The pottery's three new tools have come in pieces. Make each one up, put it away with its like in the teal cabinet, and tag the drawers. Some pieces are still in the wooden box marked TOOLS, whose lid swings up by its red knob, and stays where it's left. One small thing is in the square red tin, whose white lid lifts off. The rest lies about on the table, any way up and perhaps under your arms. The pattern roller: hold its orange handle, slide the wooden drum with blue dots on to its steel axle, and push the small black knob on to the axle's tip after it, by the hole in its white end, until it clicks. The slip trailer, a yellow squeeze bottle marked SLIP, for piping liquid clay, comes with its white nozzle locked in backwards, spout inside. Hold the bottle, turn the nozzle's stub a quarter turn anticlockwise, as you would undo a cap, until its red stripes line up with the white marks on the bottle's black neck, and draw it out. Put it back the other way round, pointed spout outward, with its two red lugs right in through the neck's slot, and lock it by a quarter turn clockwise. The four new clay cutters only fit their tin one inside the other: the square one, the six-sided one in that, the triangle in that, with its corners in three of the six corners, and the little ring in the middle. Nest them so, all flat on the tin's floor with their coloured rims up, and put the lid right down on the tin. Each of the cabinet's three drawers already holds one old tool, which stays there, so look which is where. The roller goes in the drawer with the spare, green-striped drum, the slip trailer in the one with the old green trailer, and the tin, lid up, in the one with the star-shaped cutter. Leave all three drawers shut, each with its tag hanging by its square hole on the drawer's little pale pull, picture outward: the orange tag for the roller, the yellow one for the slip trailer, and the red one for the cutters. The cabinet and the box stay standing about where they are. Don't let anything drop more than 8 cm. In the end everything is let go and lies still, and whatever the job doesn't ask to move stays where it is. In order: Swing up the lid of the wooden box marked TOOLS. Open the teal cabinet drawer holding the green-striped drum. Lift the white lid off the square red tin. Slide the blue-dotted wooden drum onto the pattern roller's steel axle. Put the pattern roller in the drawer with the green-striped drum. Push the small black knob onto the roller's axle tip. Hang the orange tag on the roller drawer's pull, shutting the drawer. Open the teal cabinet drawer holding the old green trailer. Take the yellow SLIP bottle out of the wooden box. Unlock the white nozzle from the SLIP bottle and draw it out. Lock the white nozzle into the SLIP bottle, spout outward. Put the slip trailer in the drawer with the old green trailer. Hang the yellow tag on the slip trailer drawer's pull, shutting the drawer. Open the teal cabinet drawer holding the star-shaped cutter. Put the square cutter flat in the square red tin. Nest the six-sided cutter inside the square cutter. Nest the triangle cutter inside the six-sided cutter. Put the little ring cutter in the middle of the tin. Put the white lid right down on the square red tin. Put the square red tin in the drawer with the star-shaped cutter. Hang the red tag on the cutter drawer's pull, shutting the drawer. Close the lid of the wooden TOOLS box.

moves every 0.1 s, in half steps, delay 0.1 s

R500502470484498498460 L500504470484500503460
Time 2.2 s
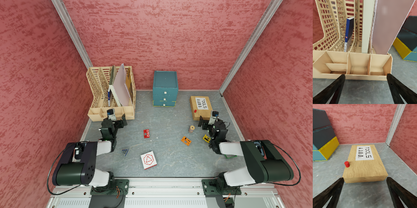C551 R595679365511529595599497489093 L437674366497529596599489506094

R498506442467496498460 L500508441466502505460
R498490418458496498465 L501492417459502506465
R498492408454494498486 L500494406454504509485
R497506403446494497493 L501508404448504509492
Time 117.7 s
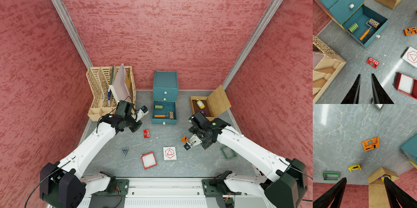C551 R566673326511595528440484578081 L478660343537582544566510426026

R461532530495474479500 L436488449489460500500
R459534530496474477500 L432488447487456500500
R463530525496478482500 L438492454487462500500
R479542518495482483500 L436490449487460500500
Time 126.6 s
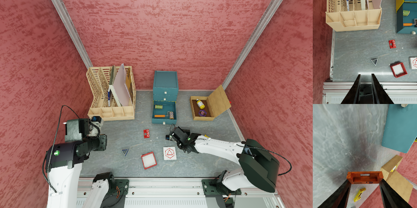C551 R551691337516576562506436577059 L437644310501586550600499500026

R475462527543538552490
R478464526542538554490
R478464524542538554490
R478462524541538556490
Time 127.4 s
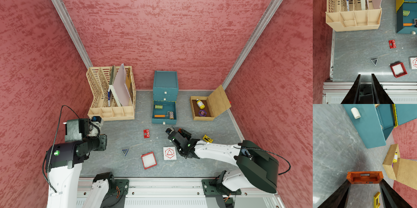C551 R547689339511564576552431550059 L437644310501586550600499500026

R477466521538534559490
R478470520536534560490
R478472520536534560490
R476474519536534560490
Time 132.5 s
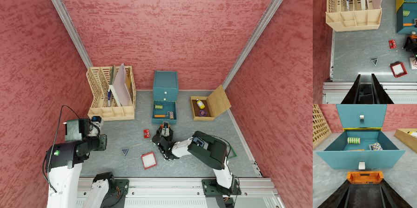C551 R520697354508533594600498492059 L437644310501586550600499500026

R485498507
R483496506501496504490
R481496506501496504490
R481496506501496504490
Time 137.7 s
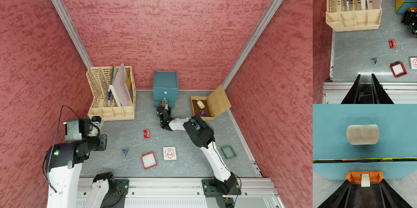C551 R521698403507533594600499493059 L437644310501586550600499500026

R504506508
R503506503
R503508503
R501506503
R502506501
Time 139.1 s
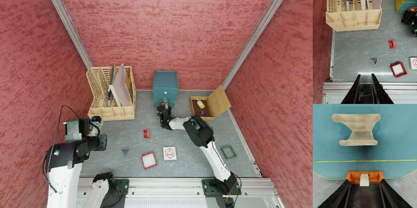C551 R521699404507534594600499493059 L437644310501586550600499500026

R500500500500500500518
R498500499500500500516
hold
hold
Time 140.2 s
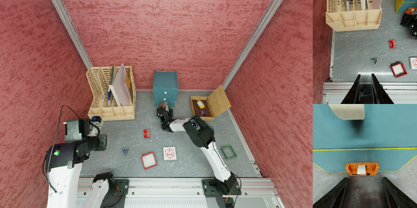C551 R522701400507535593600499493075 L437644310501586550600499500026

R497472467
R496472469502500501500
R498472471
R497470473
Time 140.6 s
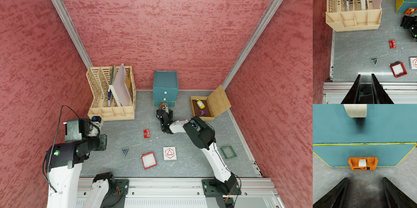C551 R522701397507535593600498493075 L437644310501586550600499500026

R497470473
R497470478
R500470483
R500470489
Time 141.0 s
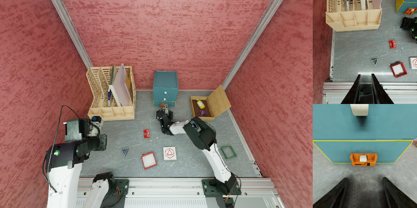C551 R522701394507536593600497494075 L437644310501586550600499500026

R501470492
R501470492
R501470492
R500470494
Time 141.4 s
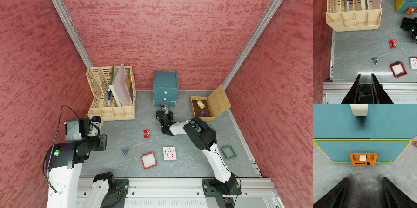C551 R522700393507536593600497494075 L437644310501586550600499500026

R498472499505502504500
R500482500
R502494501
hold
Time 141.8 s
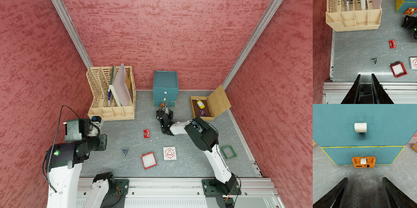C551 R521696393507534594600499493075 L437644310501586550600499500026

hold
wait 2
R498464499510500497463
R499426497519500494463
R495388496527498497480
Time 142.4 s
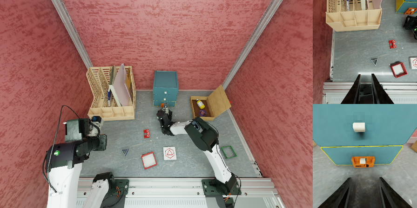C551 R522696392508534594600498493049 L437644310501586550600499500026

R488358498532496499500
R488386509525498501500
R494428517517498500500
R496470522510500497500
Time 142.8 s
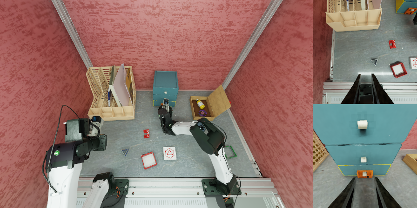C551 R521679392507521597600500493039 L437644310501586550600499500026

R497484525506500496500
R496484528
R498490529
R500496530
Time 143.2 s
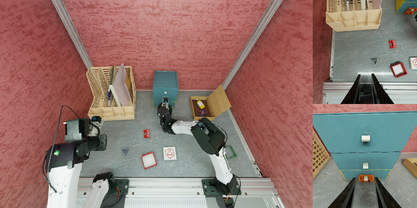C551 R520674394506518598600500494039 L437644310501586550600499500026

R501504526
R499514521
R497522514498498495500
R495524513498496495500
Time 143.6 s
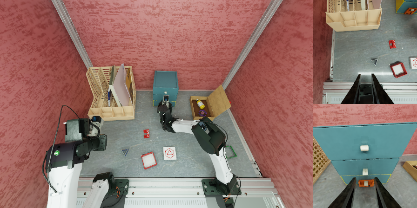C551 R520671396507516598600502493039 L437644310501586550600499500026

R495526513498496495500
R495524513498496495500
R496522511
R495512507
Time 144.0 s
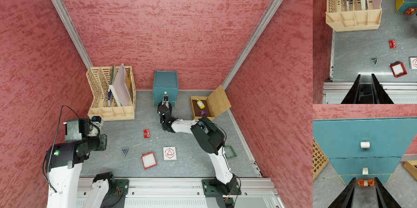C551 R520674397507517598600499493039 L437644310501586550600499500026

R496500505
R495494502
R497494501
hold
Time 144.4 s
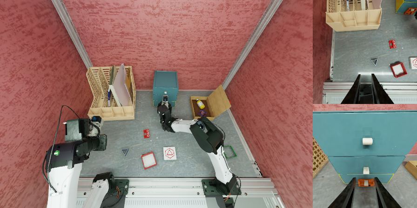C551 R520675397506518598600499494039 L437644310501586550600499500026

hold
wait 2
R502502511
R504504523
R505504527498502499500
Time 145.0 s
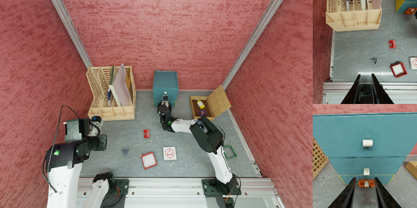C551 R520674398505517598600500494039 L437644310501586550600499500026

R506506519
R503508514495500496500
R500510511495500496500
R501512515495500496500
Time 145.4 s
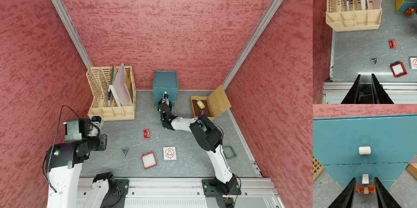C551 R520673402506516599600501493039 L437644310501586550600499500026

R505514517495500496500
R505514517494500493500
R504512512494500493500
R502512507495500496500
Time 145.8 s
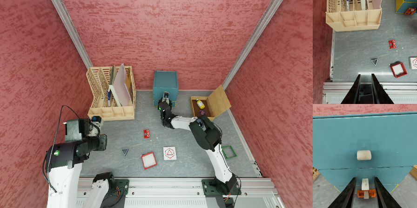C551 R521673405507515599600501493039 L437644310501586550600499500026

R500512500495500496500
R498514499495500496494
R498514499495500496494
R501512498495500496488
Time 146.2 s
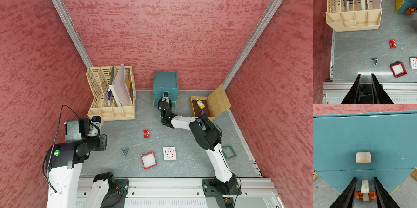C551 R521673405507515599600501493035 L437644310501586550600499500026

R501510498495500496488
R501508498497500497488
R499504497498500499488
R498502499498500499489
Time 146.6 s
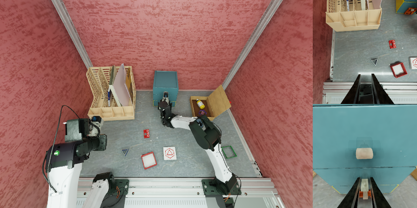C551 R521675405507517598600499493018 L437644310501586550600499500026

R500500500500500500491
R502500501500500500492
R502500501500500500495
R500500500500500500495
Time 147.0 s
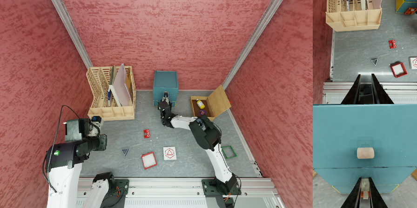C551 R521675405507517598600499493014 L437644310501586550600499500026

R500500500500500500504
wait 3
R503496469502502501500
R503492439505506504500
R508492443505506504500
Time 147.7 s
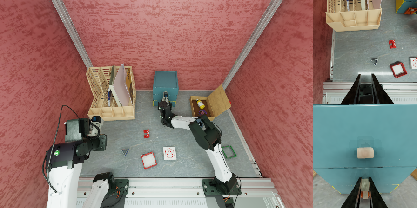C551 R521675404507517598600499493014 L437644310501586550600499500026

R508492431501508503500
R509494422501508503500
R509494418501508503500
R509494412499508502500
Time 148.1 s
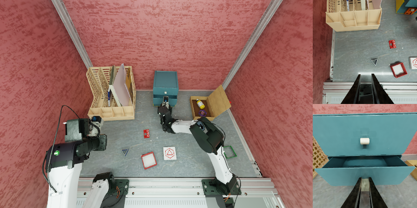C551 R521675394507516598600500493014 L437644310501586550600499500026

R510496410499508502500
R509496416499508502500
R509498416499506502500
R507498422
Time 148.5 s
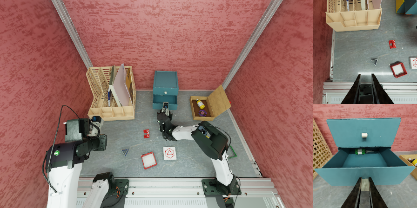C551 R520675382508516598600499492014 L437644310501586550600499500026

R509500424
R509500440497504501500
R508500450
R508500454498502499500
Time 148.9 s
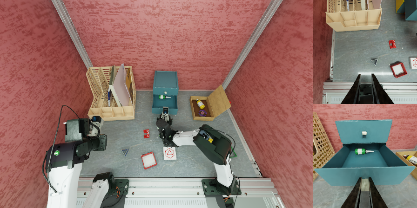C551 R519675373508516598600499492014 L437644310501586550600499500026

R508500456
R506500460
R507500464
R506500466498500499500
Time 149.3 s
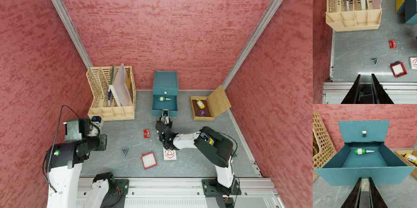C551 R519675368508516598600499492014 L437644310501586550600499500026

R506500466
R506500466
R506500472
R506500477
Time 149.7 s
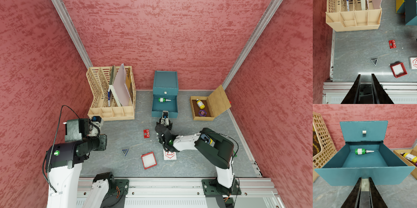C551 R519675365508516598600499492014 L437644310501586550600499500026

R507500481
R506500483
R506500483
R506500483
R505500487
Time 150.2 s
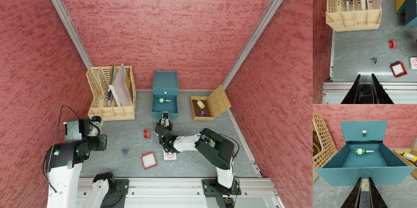C551 R519675364508516598600499492014 L437644310501586550600499500026

R505500493
R504500499
hold
hold
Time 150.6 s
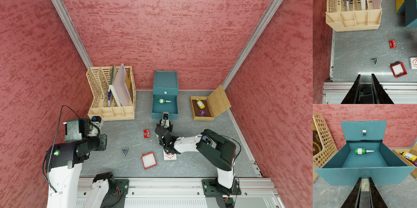C551 R519675362508517598600499492014 L437644310501586550600499500026

hold
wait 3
R502500501498500499520
R502500501498498499520
R500498500500498500514
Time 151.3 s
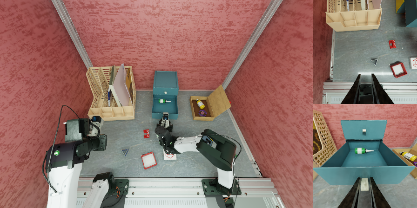C551 R519676362508518598600497492026 L437644310501586550600499500026

R495488502504498506500
R490482503504498508500
R492484504504498506500
R496492475501500503500
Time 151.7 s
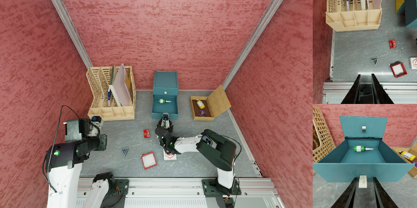C551 R520677362508519598600496493033 L437644310501586550600499500026

R501502445499502497500
R506508443498504495500
R502478454492502486500
R501444473488502481500
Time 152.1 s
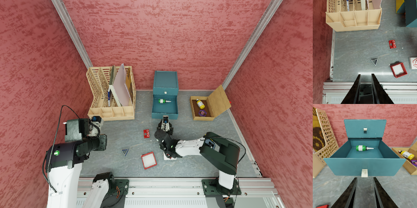C551 R519675356506519598600496495033 L437644310501586550600499500026

R501402492487502478500
R492376504486502480500
R493378508484502475500
R499394508479500469500
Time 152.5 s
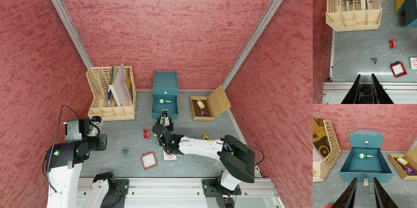C551 R517655355506521597600494495034 L437644310501586550600499500026

R503408510474498465500
R501412509473494464500
R527436520465492462526
R548470531458490457526
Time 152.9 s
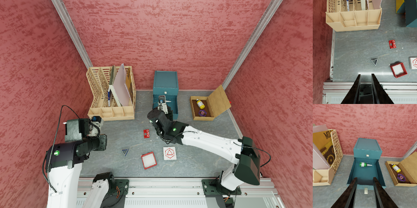C551 R514633358506527596599488497040 L437644310501586550600499500026

R567530537456490456514
R570568536457488461500
R558584528461486467500
R554580522465486474500
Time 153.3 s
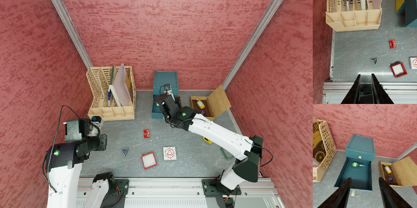C551 R525630365509541591597475502059 L437644310501586550600499500026

R556570521467488479500
R560562522468488482500
R564558523469488485500
R564562523469488486500
